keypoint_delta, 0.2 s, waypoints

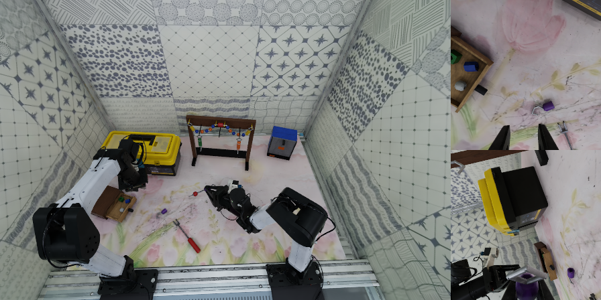R -61 758 407, -77 20 61, 2 96 -29, 16. L -342 726 396, -1 99 11, 94 -3 35, 26. Camera 876, 1 77 64, 100 -2 0

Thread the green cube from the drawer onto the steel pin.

R500500500500515495500485505 L469514500483502503500500489
